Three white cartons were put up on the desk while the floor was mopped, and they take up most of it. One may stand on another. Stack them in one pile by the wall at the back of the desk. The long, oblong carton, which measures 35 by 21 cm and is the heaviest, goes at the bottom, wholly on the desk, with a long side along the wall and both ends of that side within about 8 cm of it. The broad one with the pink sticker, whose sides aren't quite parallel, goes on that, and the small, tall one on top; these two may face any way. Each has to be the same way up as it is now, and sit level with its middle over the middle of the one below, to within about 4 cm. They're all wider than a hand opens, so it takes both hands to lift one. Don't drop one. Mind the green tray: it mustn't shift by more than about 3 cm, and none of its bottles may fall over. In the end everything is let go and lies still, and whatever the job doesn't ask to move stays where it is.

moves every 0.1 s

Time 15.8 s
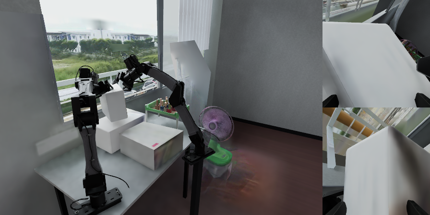C521 R427582542424554536565568535072 L413586533533538587587452488092

R478501488497495505500 L527491494502510497500
R479500488498495506500 L527489495503510497500
R479499488498495506500 L527489495503510497500
R479499488498495506500 L527489495503510497500
R479497488498495506500 L527488495503511497500
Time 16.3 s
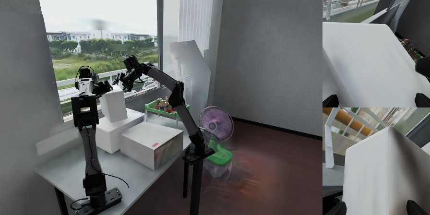C521 R427583542424555535565567535072 L413587533533538586587452488092

R479497488498495506500 L527487495503511497500
R484487482499493507500 L524481487504505498500
R490478475500491508500 L523474480505500499500
R491479467500487506491 L523474471503495498492
R492482464501485505491 L522472465503492498492
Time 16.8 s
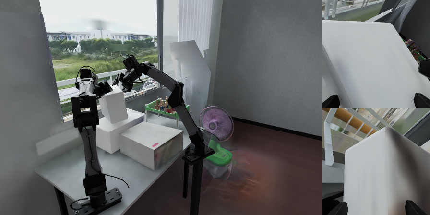C521 R427583540424556533565566536067 L413587530526541587587452497088

R492481465501484505494 L521471467504492498494
R492485467501485505491 L523476471504496498492
R494485468500486505492 L523481477503499498492
R495485467499487506495 L524484480503501497495
R494483467499487507500 L524484482504503497500
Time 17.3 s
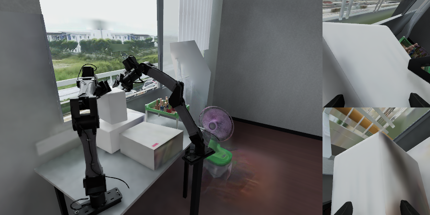C521 R428584536425559530566563541057 L414585522515544589587452509078

R494482467499487507500 L524484483505503497500
R492477468500487509500 L522481483506503498500
R492477469500487509500 L521481484506503498500
R492477470499488510500 L521481486506504498500
R492476473499489510500 L520481489506505498500
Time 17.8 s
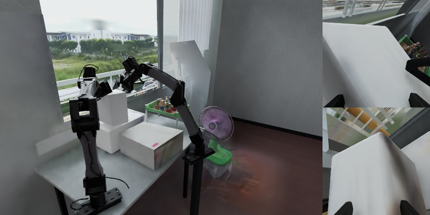C521 R428586533426561527566561543057 L416586518512546588587452513078

R491475475499489510500 L519481491506505498500
R490474476499490511500 L518481493507506498500
R490474476499490511500 L518481493507506498500
R490475477499490511500 L518481493507506498500
R490474477499490511500 L518481493507506498500
R490474477499490511500 L518481493507506498500
R490474477499490511500 L518481493507506498500
R493473464500485511493 L514484480505496498493
R495473451501480511493 L510487467503487497493
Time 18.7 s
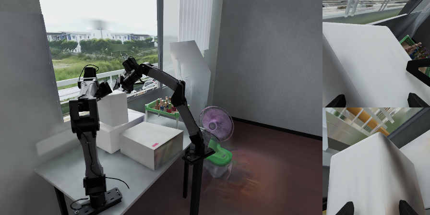C521 R429587531426562526566560545053 L416587516509547588586452518074

R497470439501475511494 L513487454503482498500
R498464433501473513500 L512484451505480498500
R498464434500473514500 L509483452506480499500
R499468436499473513500 L507487454505480498500
R499472439498474511500 L504490458505481498500
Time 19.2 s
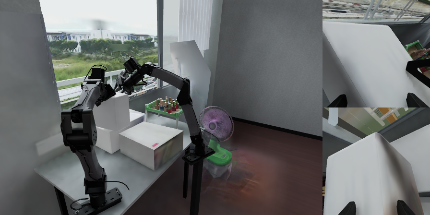C521 R431585514422561510554560559050 L422584496488548587581454537072

R498475440498475509500 L502492461505481498500
R499474441498476509500 L499493463504481497500
R500472441498476509500 L497493465504481497500
R500473443497476509500 L495493468505481497500
R499475444497476508500 L494493469505480497500
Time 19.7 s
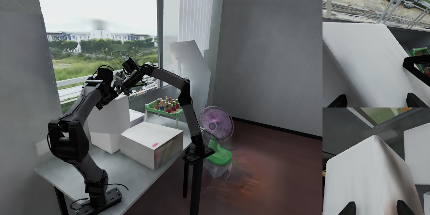C521 R430584501420560496542560568050 L426583481473548584573453550072

R496483445496476506500 L493492470506480497500
R492493445496476504500 L491491470506479497500
R490499445495476503500 L488492470506479498500
R491503444495476502500 L487492470506478498500
R491501446495476503500 L488494474506479498500
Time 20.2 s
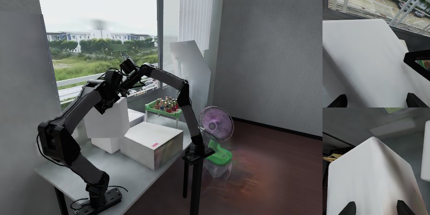C521 R428584491421559485531560574050 L428584470463550579565453560072

R492496447495476505500 L488496478507479498500
R492500450495477504500 L487501483506479500500
R492505452495477503500 L487505486505480501500
R491506454495478504500 L487512490503480504500
R491506454494478505500 L488518492501480507500
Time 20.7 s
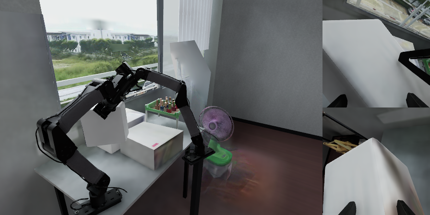C521 R426589482426561474521559578050 L430588461455553572553451569072

R491509454494478506500 L486519492502481507500
R490512453494477506500 L484520492504481508500
R489519455493477506500 L480522492508481507500
R488522458493477507500 L478523494511482508500
R488531465493478506500 L474525497513482507500
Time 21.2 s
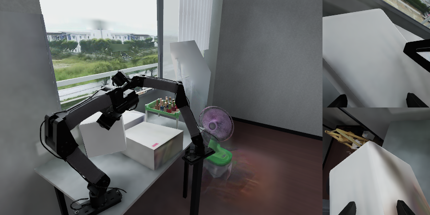C521 R422599477429561465511559580049 L431601458447558562543455578072

R489533471493480506500 L472524501515483506500
R490535475493482506500 L473524506516485507500
R492539479493484506500 L476526510516487507500
R494543483494485504500 L479530514514488509504
R496545484494486503500 L481532515513489510500
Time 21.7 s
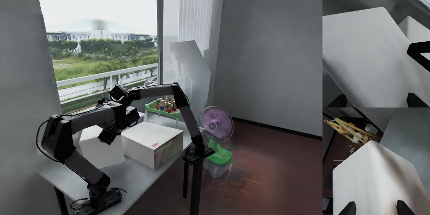C521 R418620475432559457502560580049 L428622457442559556534456583075

R499543484494487503500 L482531514511491512500
R501542484493489502500 L483531512508492513500
R506538483493489499500 L484524509506494512500
R510538480494489496500 L483520504504494510500
R514530472493481493500 L488513501500494499500
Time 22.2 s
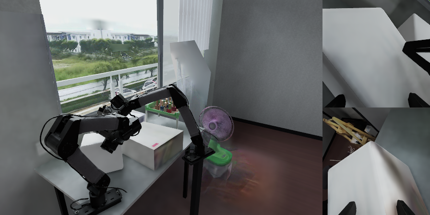C521 R415631478429556456497559581049 L427633460437553557534453582076

R516523468492474491500 L493507500498494488500
R517523469491469488500 L495502501498493478494
R520523470490466485500 L498499502499493472494
R522523473490467484500 L500497504501494473493
R524522477490470484500 L500495507504495477500
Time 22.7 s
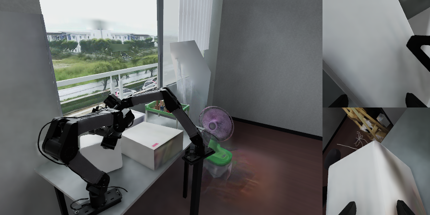C521 R411631475442555440475558578049 L428633461452571551512448584069

R523521483492477485500 L496494506504495484500
R521519489493483486500 L492493505505495491500
R522519490493489486500 L489493503504495497500
R523519492493492486500 L488493502504496501500
R523519493493495485500 L486493501504495503500
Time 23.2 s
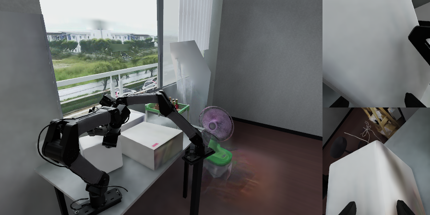C521 R410631474450555433464558573049 L430634462463578551502446584068

R521518494493496486500 L484493501504495504500
R521518494493496486500 L483492500504495505500
R521518494493496486500 L484493500503495506500
R520518494494496485500 L485493500503496507500
R520518494495497485500 L485493501503496507500
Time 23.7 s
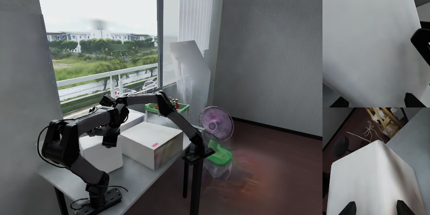C521 R410631474451553431462559572049 L430634462465578551500445584068

R520518494495498485500 L485493501503496507500
R520518494496499485500 L487494501503496507500
R520518493496499485500 L488494501503497507500
R520518492496499486500 L489495501502497507500
R520518492496499485500 L489494501502497507500
R508506498499499493500 L499496497501499503500
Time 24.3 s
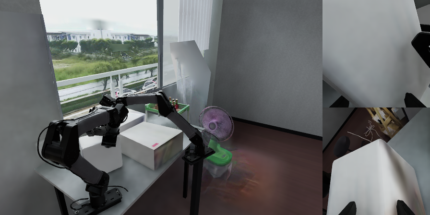C521 R410631474452553430462559571049 L429633462464578551500445584068

R495494504502501501500 L509497493499501499500
R494491513 L512491484
R495489522 L513485475499501501500
R500484529503502501500 L507480468496502502500
R507482535504503500500 L498480462491502504500
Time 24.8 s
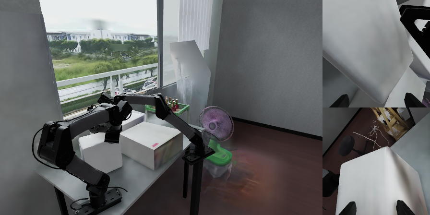C521 R409626474454550426458561567049 L435625461468574559502438579068

R516484545506508498500 L496490467489503506500
R521487551507513497500 L500501471488505507500
R533489554508518495534 L508511477489508507524
R541474555510520500534 L512511483491509507524
R545462557512522506518 L518510490494510508513
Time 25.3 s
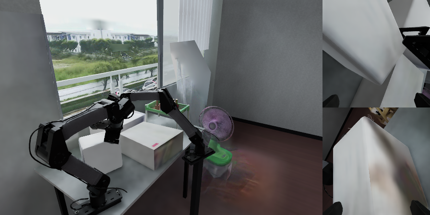C521 R422630486456555430474568569082 L439621458471573562512438578091

R546461559512522509500 L521510495496512509500
R552473560510523508500 L527510501500514511500
R557485559507523507500 L531511507503515512500
R563490557505522506500 L534513511505516513500
R566487555505521508500 L534516513506516514500
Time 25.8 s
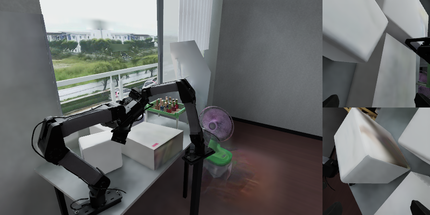C521 R448626502441555440490568572082 L451620461478565573531434568091

R567481552505521511500 L532517514507516514500
R570480548506521512500 L530517514508516515500
R572485544508522512500 L527519516508517516500
R573490541510523511500 L526521517508517517500
R570502536509523508500 L526524520508518519500
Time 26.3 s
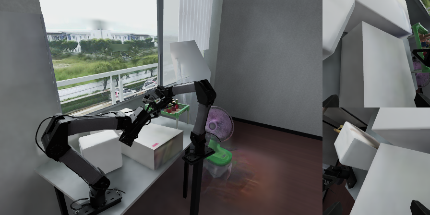C521 R474623517424547456503571571082 L460623468483552584550431553091

R566510532509523505500 L528525522508520520500
R554518523506520502500 L527524521508519520500
R546522516504518500500 L526521519508518519500
R533520510502513499500 L521517515507515516500
R526517508502511498500 L517514511506512514500
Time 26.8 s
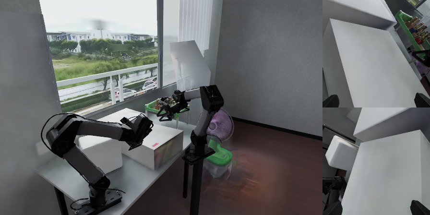C521 R494630526413543477517572567082 L468629476491538592572439532091

R517509506504507498500 L512512506503509510500
R512505504505505498500 L509513502500506507500
R509502503506504497500 L505515499498504505500
R509502503506504497500 L504519497496503505500
R509502504506504497500 L502521495495503505500
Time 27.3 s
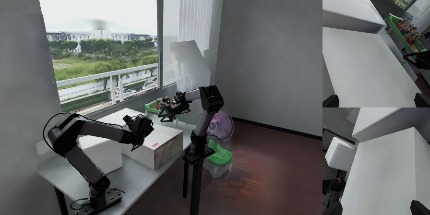C521 R496631527411541479518573566082 L471627479494531595576440524091

R509503504505504497500 L502523495494503505500
R507504503504504496500 L502520495494503504500
R505506502503503496500 L503513496496503503500
R504506502501502496500 L504508497497503501500
R502505503500502497500 L503507497497502501500
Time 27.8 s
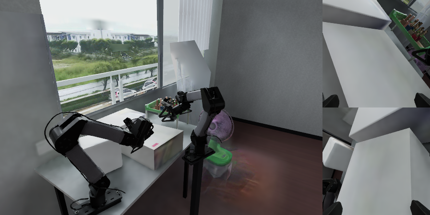C521 R497631527411543483521570569082 L470631479493533594578443526091

R501503502 L503504498497502501500
R500501502 L501504498
L501502499
hold
hold
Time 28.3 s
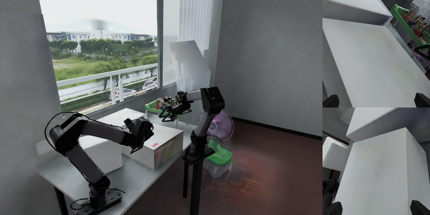C521 R498632528412545484523569569082 L471633478495536593580446526091

L501497500
L501497501
L501496501
L501496501
L501496501
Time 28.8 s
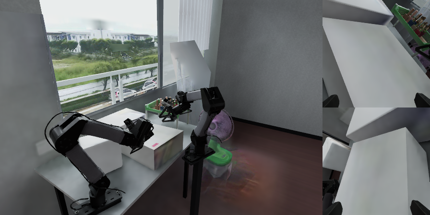C521 R498632528412545484523569569082 L470633478494537593580446526091

L501496501
L501496501
L501496501
L501497501
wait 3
R500514498 L500514501
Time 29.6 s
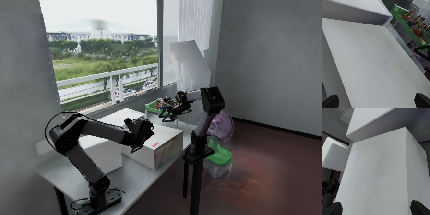C521 R498632528412545484523569568082 L471632478495536593579445526091

R500528497499499499500 L500529503501499500500
R500531497 L499531503
R497533497 L499537503
R495532498505499502500 L501533506503499498500
R493524495506499503500 L505523510504499497500
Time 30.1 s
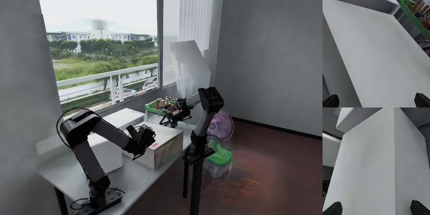C521 R499645524413546481525573563082 L472645479494538592581448527091

R490513494508499503500 L507513512504499497500
R489501496509499503500 L507499512505499496500
R491497493507500503500 L505495511505499496500
R493496493503499503500 L505490509505500495500
R493494492501497505500 L506486509505501494500
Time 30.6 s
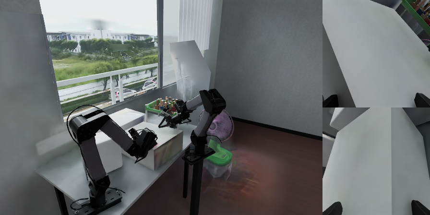C521 R497648523413547485526570566082 L474649481494537593581447527091

R493493487498494506500 L510482510506502492500
R493492481496492507500 L515478512507504490500
R492482483499491509500 L515464513510503487500
R490472485501491511500 L515450514513502484500
R490464485501491512500 L514442514514502484500
